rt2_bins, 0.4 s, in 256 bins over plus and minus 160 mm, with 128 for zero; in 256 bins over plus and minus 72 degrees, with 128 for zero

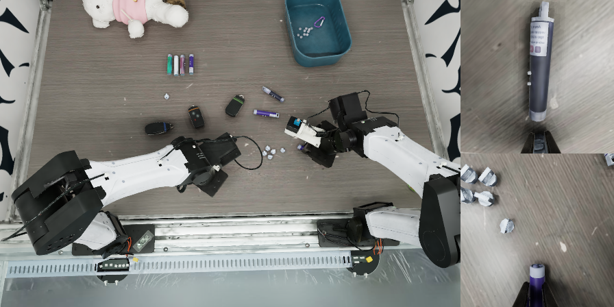R 221 -197 15, 15 36 -92, 90 -44 -3, 12. L 149 69 14, 10 -8 -99, -63 -78 0, 11. Camera -44 26 861, 29 -2 -96, -3 -100 1

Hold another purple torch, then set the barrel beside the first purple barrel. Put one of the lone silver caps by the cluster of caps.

0 135 129 147 130 118 128 255 134 120 165 113 119 129 255
